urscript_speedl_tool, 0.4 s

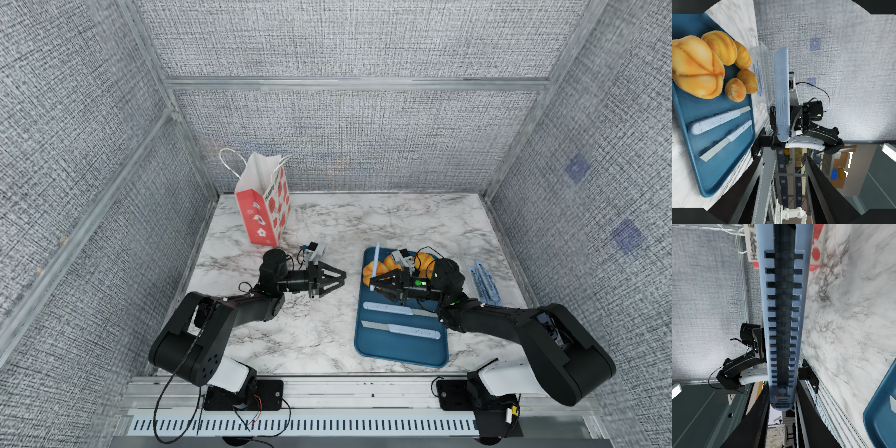R 101 705 372, -98 10 18, 9 100 -2, 24. L 11 698 381, 100 6 8, 7 -100 -5, 45. Camera 876, 0 77 63, 100 0 0

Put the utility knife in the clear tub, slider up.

speedl(in_tool([0.031, 0.081, -0.216, -0.90, 0.68, -0.42]), a=5) # right
rq_move(255) # right
speedl(in_tool([-0.136, -0.041, 0.073, 0.75, -0.33, 0.71]), a=5) # left
rq_move(132) # left
